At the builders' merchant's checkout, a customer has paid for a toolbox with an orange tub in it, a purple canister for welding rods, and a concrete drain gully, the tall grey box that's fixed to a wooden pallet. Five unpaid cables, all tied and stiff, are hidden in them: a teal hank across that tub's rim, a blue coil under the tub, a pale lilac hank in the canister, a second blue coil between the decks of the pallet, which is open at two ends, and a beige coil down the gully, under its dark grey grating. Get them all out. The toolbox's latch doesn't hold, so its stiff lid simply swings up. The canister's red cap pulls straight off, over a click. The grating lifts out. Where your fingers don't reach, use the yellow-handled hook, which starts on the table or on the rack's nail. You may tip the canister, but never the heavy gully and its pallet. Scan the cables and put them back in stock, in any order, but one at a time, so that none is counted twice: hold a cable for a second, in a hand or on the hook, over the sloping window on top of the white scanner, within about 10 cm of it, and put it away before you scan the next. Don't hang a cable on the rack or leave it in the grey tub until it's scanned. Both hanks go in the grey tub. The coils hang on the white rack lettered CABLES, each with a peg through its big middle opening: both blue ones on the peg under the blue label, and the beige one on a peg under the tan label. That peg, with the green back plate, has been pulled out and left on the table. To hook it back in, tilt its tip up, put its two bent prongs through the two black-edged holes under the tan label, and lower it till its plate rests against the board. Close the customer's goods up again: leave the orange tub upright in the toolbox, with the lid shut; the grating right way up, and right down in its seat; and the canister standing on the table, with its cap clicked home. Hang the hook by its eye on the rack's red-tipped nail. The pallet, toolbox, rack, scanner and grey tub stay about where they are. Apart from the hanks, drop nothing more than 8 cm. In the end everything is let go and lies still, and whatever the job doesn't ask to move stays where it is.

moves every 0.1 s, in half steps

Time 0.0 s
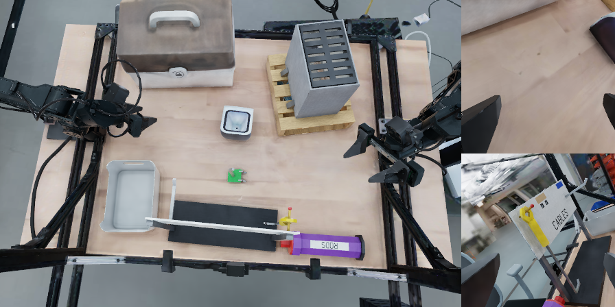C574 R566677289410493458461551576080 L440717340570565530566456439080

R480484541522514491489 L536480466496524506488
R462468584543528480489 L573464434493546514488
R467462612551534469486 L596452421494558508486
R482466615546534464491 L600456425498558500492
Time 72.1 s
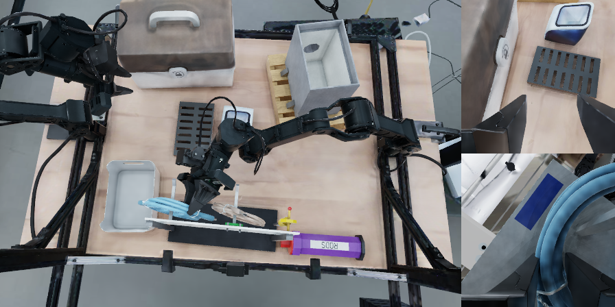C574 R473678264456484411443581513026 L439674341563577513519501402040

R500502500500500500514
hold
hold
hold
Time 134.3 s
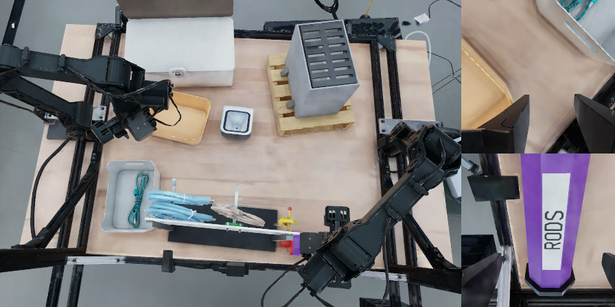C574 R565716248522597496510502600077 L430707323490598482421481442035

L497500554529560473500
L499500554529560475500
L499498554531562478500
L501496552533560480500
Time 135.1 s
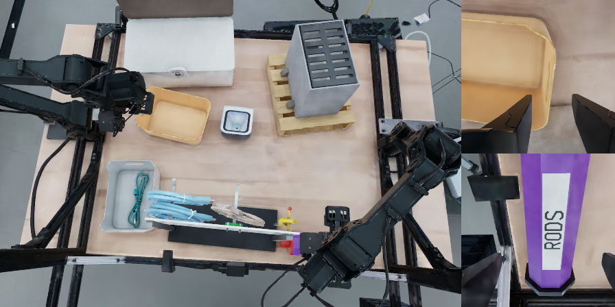C574 R565716248522597496510502600077 L429708344520596520404515522032

L500500510508512496500
hold
hold
hold
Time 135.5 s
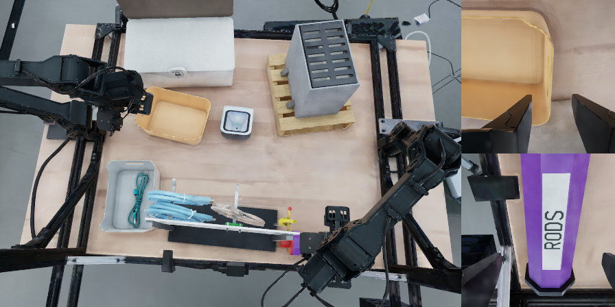C574 R565716248522597496510502600077 L429708345521595521404516524032

hold
L513532511
L523564525
L523566523
L515556515
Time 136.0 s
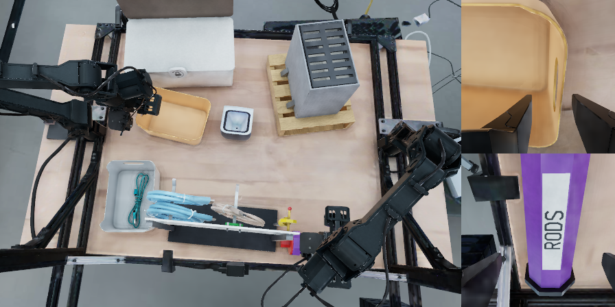C574 R565716248522597496510502600077 L432718349521595521404516524032

L508528508
L502510502
L500500500500500498468
L500500498498500500468
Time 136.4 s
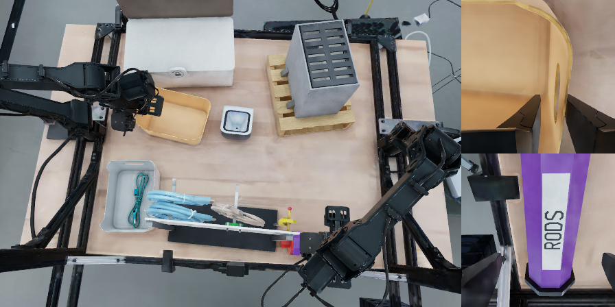C574 R565716248522597496510502600077 L433721349522595521404516525019

L502500500500500500481
hold
hold
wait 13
L500462500
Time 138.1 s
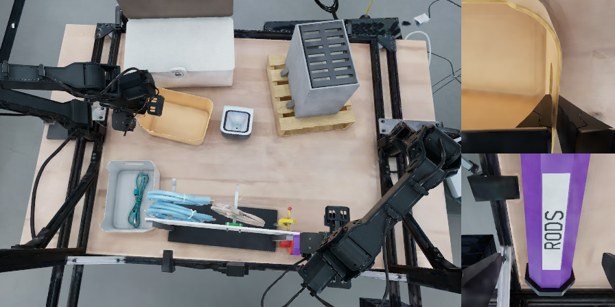C574 R565716248522597496510502600077 L433721349522595521405517524003

L498426498
L498402498500502496498
L502396498500504492498
L506384502499504482498
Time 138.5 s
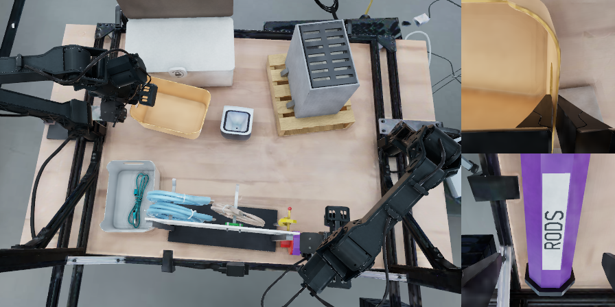C574 R565716248522597496510502600077 L433701349524595521405519525003

L510376506499504474498
L510384538499492480498
L509396566500482492498
L511418594500474504498
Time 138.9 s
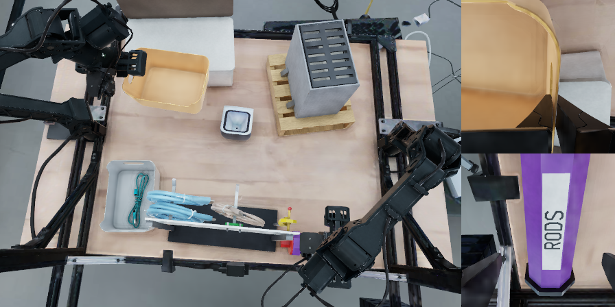C574 R565716248522597496510502600077 L435680358531592522406527518003

L513436607500472510498
L512454618501472516498
L512466620499476520498
L509508596501484514498
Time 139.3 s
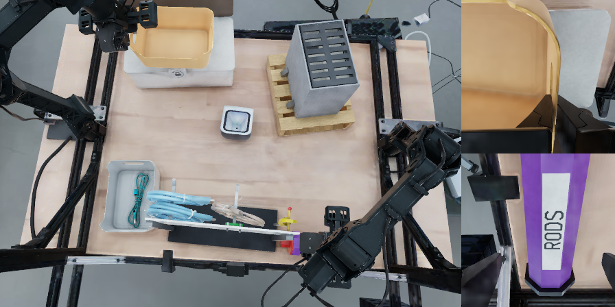C574 R565716248522597496510502600077 L437673380516595525401516501003

L507544570500492508498
L504574538
L505580522
L503588512
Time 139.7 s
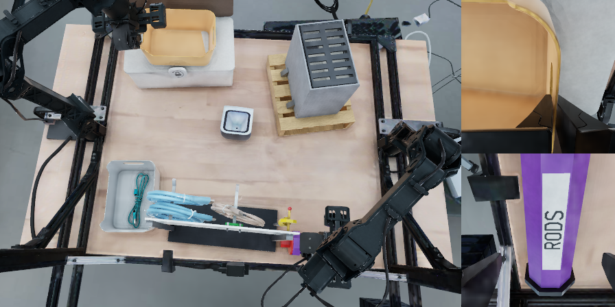C574 R565716248522597496510502600077 L437688387512596525401513498003

L502586510
L502586510
L502584510
L504574510
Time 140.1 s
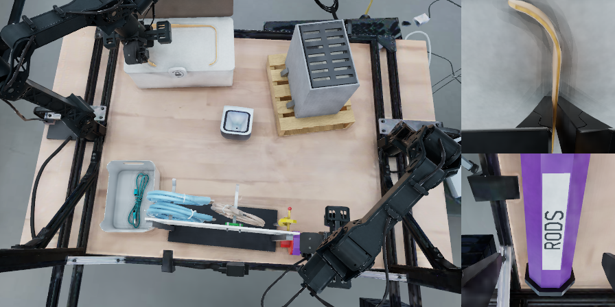C574 R565716248522597496510502600077 L437705389512596525401513498003

L502568508
L504552506
L502538502
L502516502502500500522
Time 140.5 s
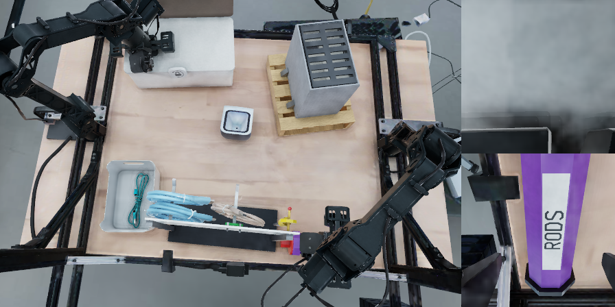C574 R565716248522597496510502600077 L438715389512596525401513498005

L502504502502500500522
L502496502502500498516
L502496502
L502498502
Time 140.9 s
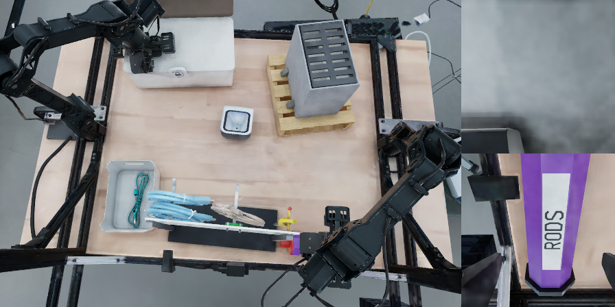C574 R565716248522597496510502600077 L438716389513596525401513499023

L500498504
hold
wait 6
L498470492
L493440484500498502500
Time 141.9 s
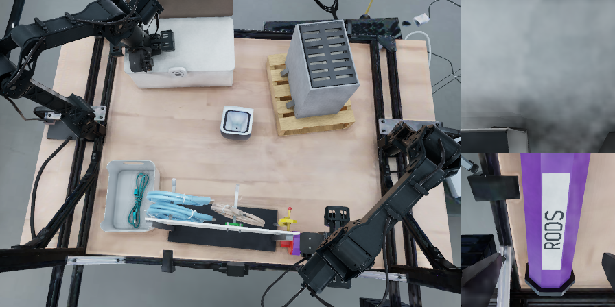C574 R565716248522597496510502600077 L438712389513596526401514499023

L498406494
L502390504500498500500
L520388505499480478500
L532400498498464460500
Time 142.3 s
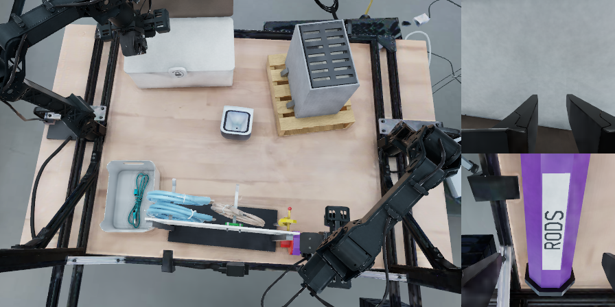C574 R565716248522597496510502600077 L440691389518595527403521490023

L536410498496452450494
L534414500493452448494
L530418507489452446500
L529416513487452447500
